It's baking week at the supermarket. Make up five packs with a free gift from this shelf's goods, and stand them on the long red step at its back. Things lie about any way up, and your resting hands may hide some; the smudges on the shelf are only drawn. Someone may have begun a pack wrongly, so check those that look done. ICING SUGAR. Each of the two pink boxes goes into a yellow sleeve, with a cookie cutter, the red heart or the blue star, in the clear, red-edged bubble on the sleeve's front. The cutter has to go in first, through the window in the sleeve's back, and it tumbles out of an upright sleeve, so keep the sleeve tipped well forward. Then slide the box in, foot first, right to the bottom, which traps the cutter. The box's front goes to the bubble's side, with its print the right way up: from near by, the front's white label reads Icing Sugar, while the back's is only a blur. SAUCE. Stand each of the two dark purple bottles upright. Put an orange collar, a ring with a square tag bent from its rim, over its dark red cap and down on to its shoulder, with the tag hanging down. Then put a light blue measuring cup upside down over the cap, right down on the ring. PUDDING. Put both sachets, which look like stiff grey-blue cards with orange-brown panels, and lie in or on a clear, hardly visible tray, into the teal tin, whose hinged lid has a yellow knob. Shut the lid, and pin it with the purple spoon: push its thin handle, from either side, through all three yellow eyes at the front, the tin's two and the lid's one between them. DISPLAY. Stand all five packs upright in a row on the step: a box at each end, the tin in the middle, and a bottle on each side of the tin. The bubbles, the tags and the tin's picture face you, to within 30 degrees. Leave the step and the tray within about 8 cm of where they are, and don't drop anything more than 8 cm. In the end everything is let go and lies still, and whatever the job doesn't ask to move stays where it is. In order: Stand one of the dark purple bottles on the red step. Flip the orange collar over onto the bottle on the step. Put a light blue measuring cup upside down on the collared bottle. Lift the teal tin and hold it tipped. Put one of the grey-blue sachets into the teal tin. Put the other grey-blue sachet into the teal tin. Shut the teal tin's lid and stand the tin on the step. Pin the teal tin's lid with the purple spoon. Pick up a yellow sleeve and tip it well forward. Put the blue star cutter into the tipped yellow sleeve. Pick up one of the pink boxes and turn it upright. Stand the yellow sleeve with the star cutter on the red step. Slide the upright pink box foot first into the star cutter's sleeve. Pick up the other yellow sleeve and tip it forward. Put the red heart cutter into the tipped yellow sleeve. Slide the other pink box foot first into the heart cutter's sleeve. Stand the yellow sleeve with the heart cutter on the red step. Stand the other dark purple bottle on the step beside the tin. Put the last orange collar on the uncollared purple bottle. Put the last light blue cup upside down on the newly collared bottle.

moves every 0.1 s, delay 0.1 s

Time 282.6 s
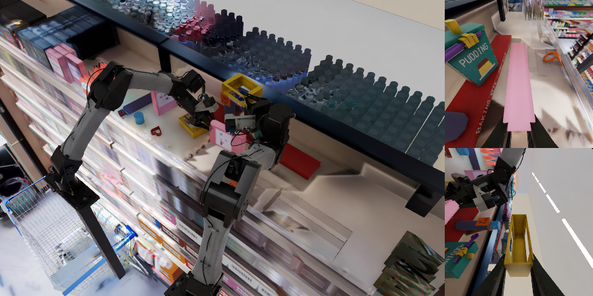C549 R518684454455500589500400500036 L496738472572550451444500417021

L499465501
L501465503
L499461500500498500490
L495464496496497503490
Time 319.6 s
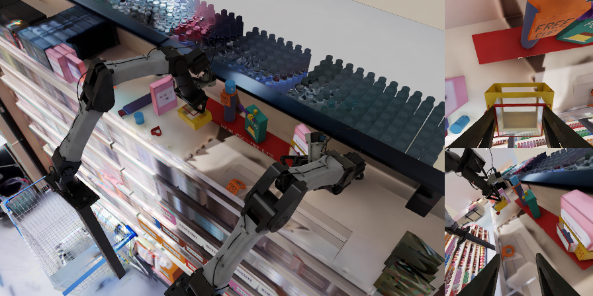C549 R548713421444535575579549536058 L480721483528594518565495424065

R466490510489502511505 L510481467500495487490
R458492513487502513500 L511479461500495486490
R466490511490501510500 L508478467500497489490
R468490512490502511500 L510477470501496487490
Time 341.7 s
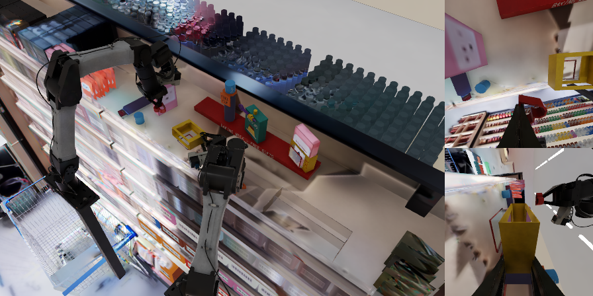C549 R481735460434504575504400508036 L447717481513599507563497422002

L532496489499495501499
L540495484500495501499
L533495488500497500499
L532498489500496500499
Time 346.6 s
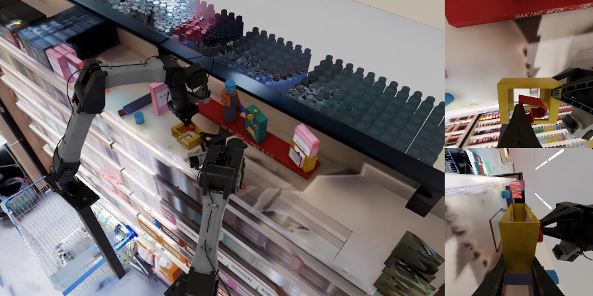C549 R481735460434504575504400508036 L470729468511599505566497425002

L492522493497500504499
L493519493498500503499
L493519493498500503499
L492520493497501504499
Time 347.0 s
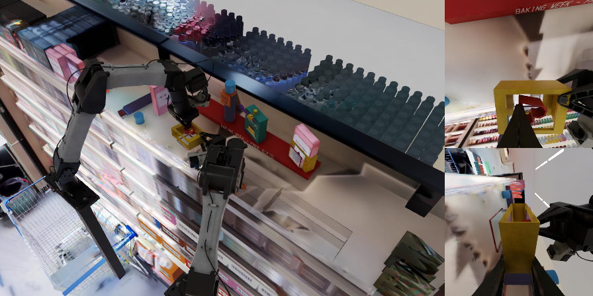C549 R481735460434504575504400508036 L470733468511599505566497425002

L493519493498501503499
L493518493498501503499
L492518492497501504499
L493516493498501503499
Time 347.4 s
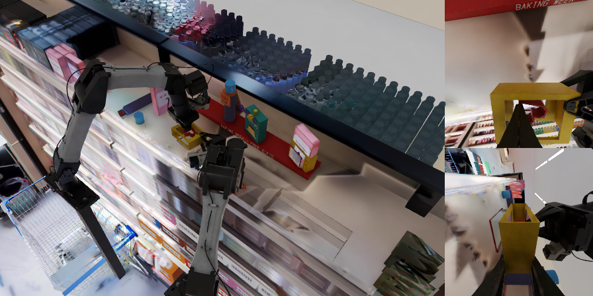C549 R481735460434504575504400508036 L470735468511599505566497425002

L494515493498501503499
L492514492497501504499
L493512493497501504499
L493512493497501503499
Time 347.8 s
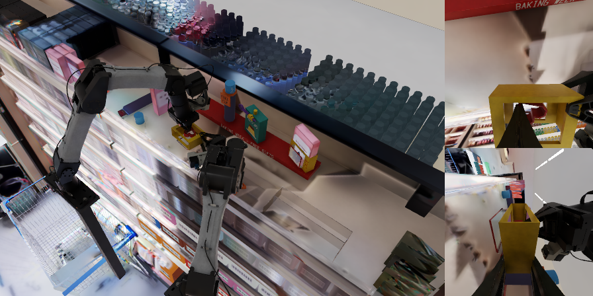C549 R481735460434504575504400508036 L470736468512599506566496425002

L493512493498501503499
L493512493497501504499
L495509494498501503499
L497506495
L497504496
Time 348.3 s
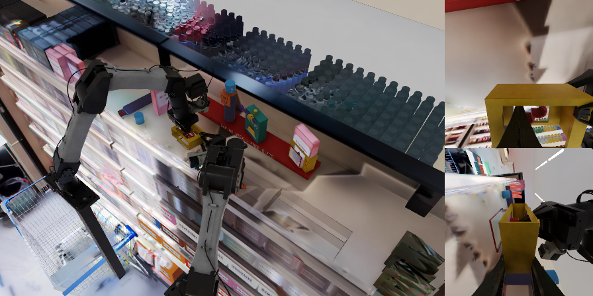C549 R481735460434504575504400508036 L468738467509600504566497425002

L499502497
hold
hold
L500500500500500500514
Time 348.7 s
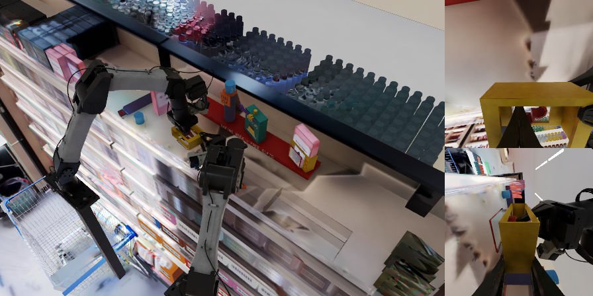C549 R481735460434504575504400508036 L468739466509600504566497425003

L499500500500500500512
L500500500500500500508
hold
hold
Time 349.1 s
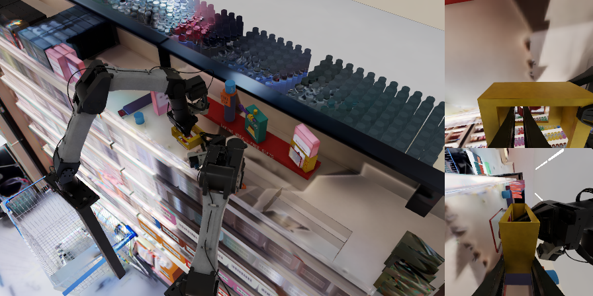C549 R481735460434504575504400508036 L468739466509600504566497425013

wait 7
L501487504501500499500
L503474506501500498500
L504459509502500497500
L507449513503501495500
L507455512503502495500
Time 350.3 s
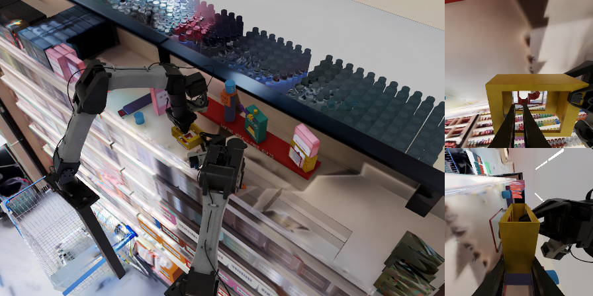C549 R481735460434504575504400508036 L468729466507600502566497424013

R501500501500502500490 L498463522506502493500
R502499503500504500490 L489469531508502492500
R503499503500506500490 L482468536509502491500
R503495505501510499490 L477465538511502489500
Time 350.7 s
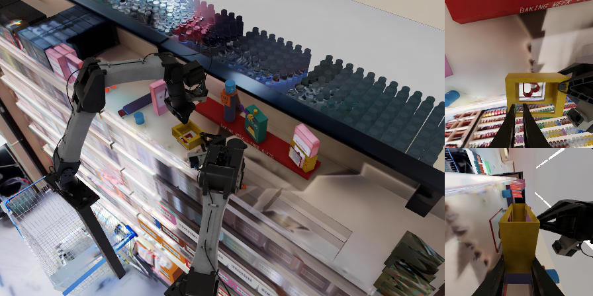C549 R481736461436504577504400509036 L465725473510599505565497424013

R502491506502514499490 L476466538512502487500
R502485508503517498490 L474470537512503487500
R503480508505514498490 L480476525509503491500
R505472510507515498490 L479479523509503491500
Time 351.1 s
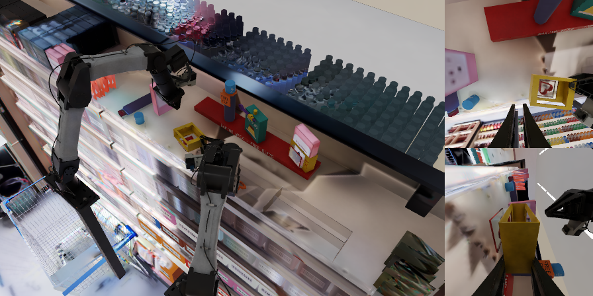C549 R480740461446508584505401512036 L457720485521596516566498425013

R506467510508517497490 L479479525510504489500
R504466509508518497490 L475477529511504487500
R503468508507514497490 L480477522509503490500
R505469508507514497490 L480479519509504489540
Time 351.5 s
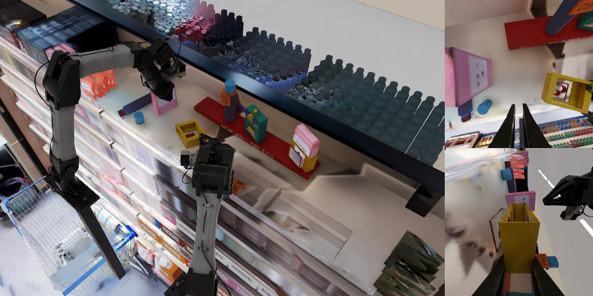C549 R481737463460507591504400509036 L450718496530592526566499425023

R507469508507516497490 L478482521510504487540
R505468507508518497490 L473482524510504486526
R503469506508514497490 L478482517508503489509
R504468506508514497490 L480483515509504489500
